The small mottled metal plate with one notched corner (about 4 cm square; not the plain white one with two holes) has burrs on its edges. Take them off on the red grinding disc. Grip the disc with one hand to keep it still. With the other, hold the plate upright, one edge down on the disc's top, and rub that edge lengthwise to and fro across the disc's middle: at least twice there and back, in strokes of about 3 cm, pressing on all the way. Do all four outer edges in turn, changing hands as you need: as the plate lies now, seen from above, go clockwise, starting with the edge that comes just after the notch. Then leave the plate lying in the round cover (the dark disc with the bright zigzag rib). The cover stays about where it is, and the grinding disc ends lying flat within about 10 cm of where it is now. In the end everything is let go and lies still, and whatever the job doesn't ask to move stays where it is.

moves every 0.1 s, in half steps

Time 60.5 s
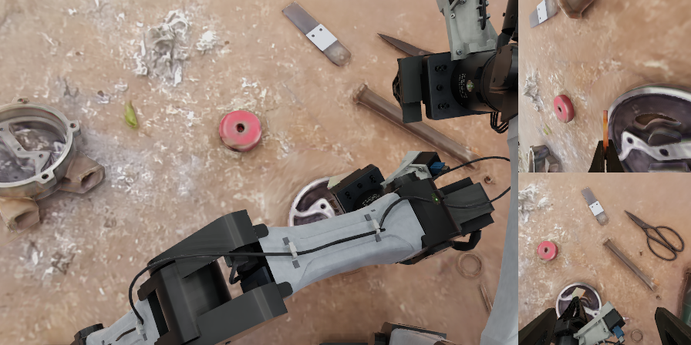C570 R556648330486587548598506518092 L536696315475577559549562439003

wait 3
L502510496
L506520494
L506532492
L507540490
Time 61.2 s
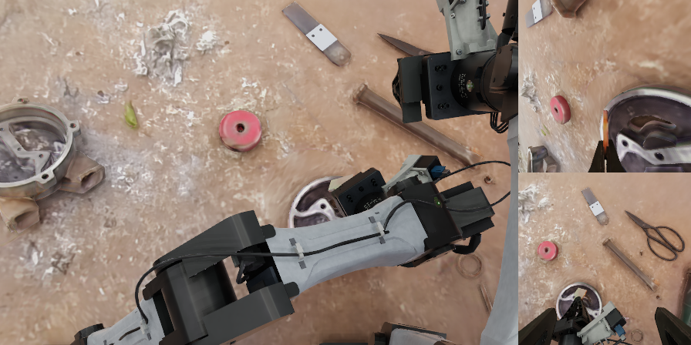C570 R556648330486587548598506518092 L537699314475577559549562439003

L500538492
L494538494
L488530493
L486524495496500506497
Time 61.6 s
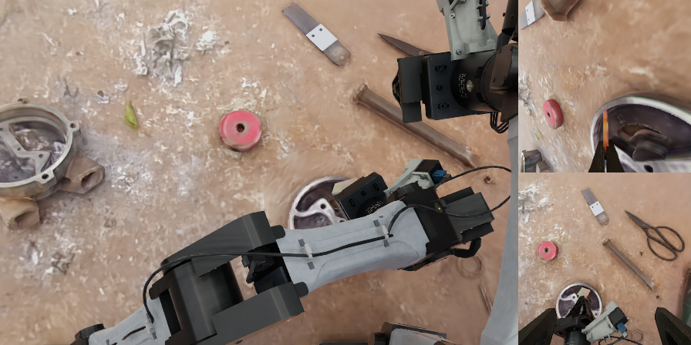C570 R556648330486587548598506518092 L539702314476577559549562439003

L486518495496500504497
L488516495
L488516495496500504514
L486516495496500504513
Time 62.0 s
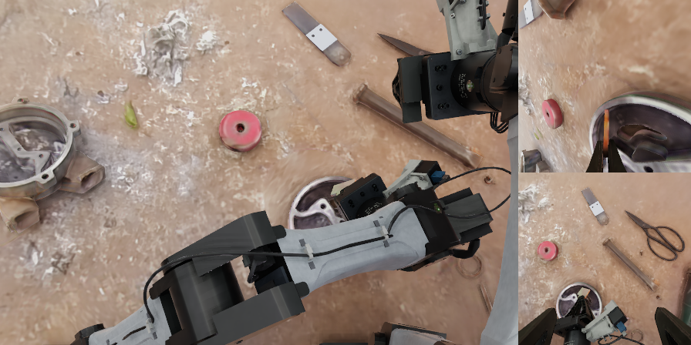C570 R556648330486587548598506518092 L538703314476577559549562439011

L490512495496500504510
L492508496
L496504498
L496504500
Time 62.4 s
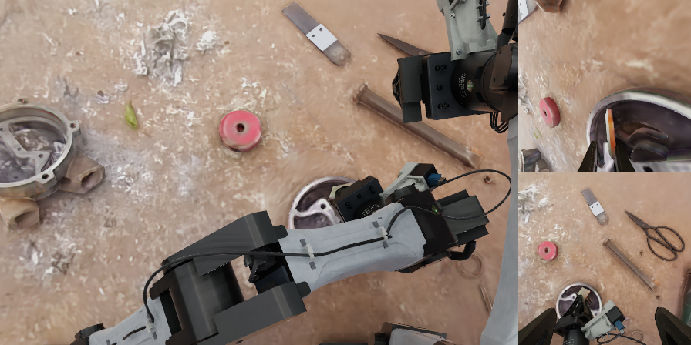C570 R556648330486586548598506518092 L537704313475578558548562438015

L500498496500500500510
L502492492500502500510
L505484488500500500514
L507476482500500500509
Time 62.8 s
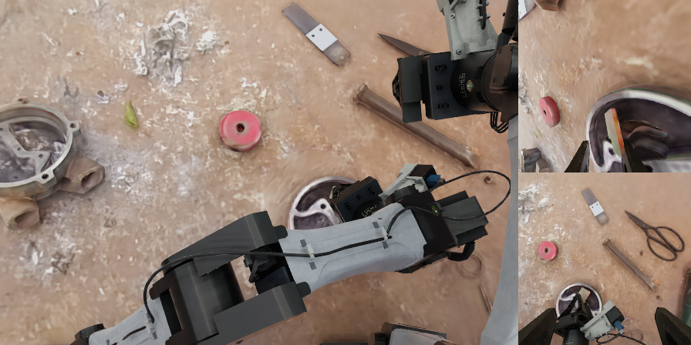C570 R556648331486586548598506518092 L536704312474578557547562438031

L515462475502500496511
L528448474502500492507
L536430472505500488500
L538418472505498486500
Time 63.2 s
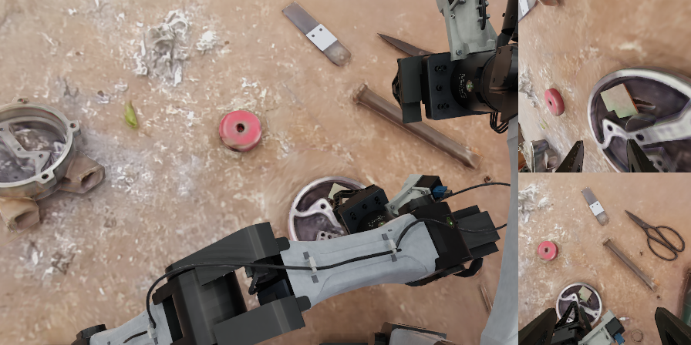C570 R556648330486587548598506518092 L537699307471577557544563436039

L534418474505498486500
L533420478507496484500
L527434483505496484500
L525446489505496484500
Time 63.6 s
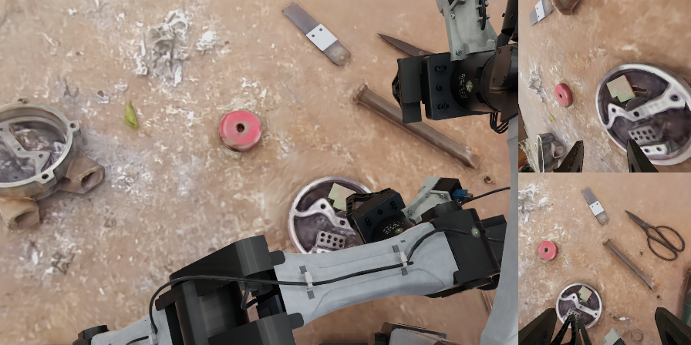C570 R556649330486587548598506518092 L540690304472577557545563437039

L518462495505498488500
L514470497505498490500
L512474497503498490500
L514476499503500490500
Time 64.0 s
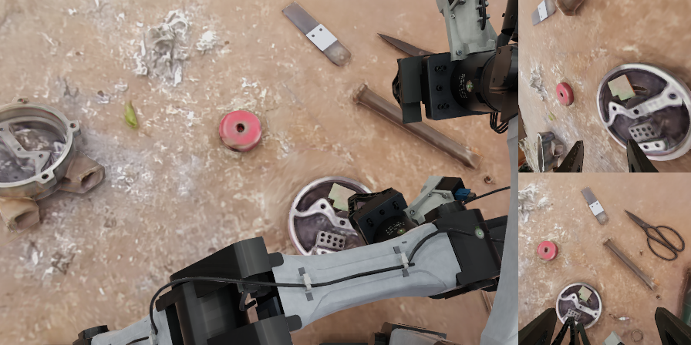C570 R556649330486587548598506518092 L540689304472577557546563437039

L514476499503500490500
L514476499503500490500
L512478499502500492500
L506484498502500494500
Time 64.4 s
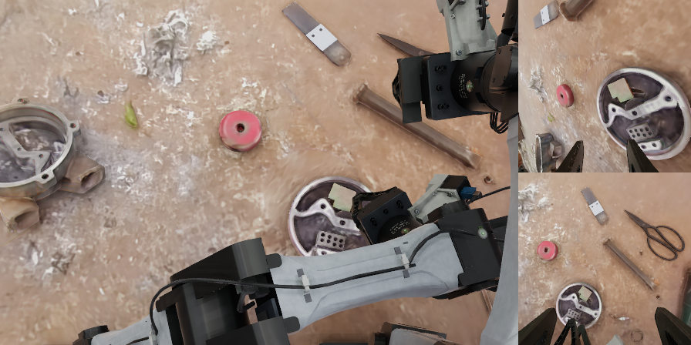C570 R556649330486587548598506518092 L542688303475578558548562438039

L502488500
L500490500
L500490500
L500490500
L500492500
L500492500
L500492500
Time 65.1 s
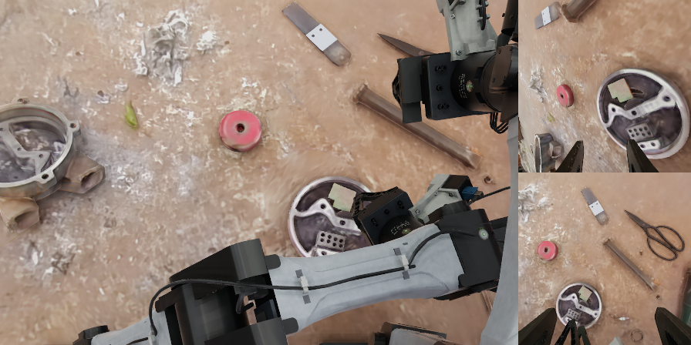C570 R556649330486587548598506518092 L542687303475578558548562438039

L500494500
hold
hold
hold
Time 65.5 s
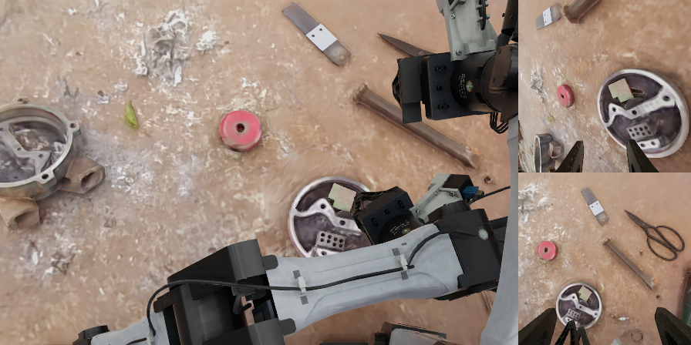C570 R556649330486587548598506518092 L542686303476578558549561438039

hold
hold
hold
hold
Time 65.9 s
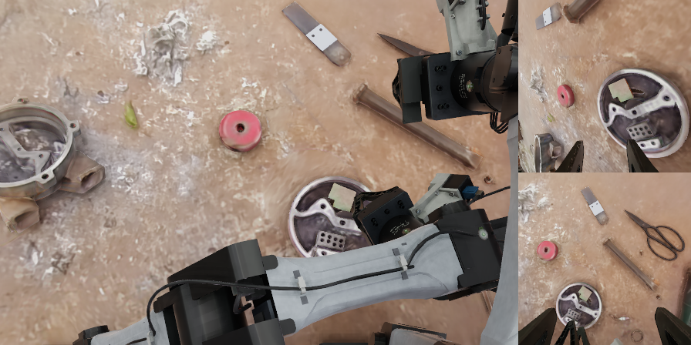C570 R556649330486587548598506518092 L542686303476578558549561438039

hold
hold
hold
hold
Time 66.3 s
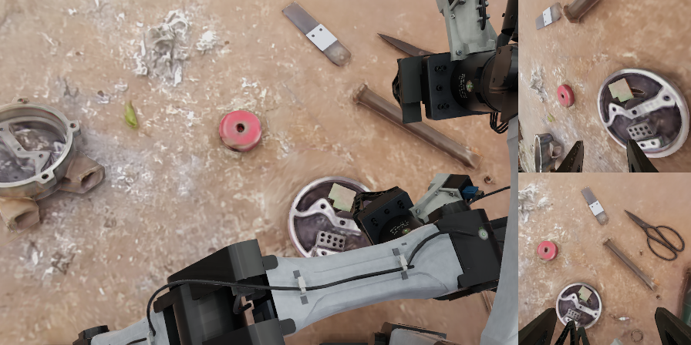C570 R556649330486587548598506518092 L542686303476578558549562438039

hold
hold
hold
hold
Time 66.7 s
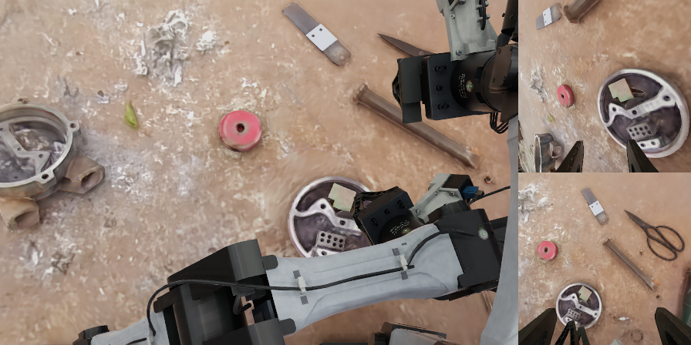C570 R556649330486587548598506518092 L542686303476578558549561438039

done
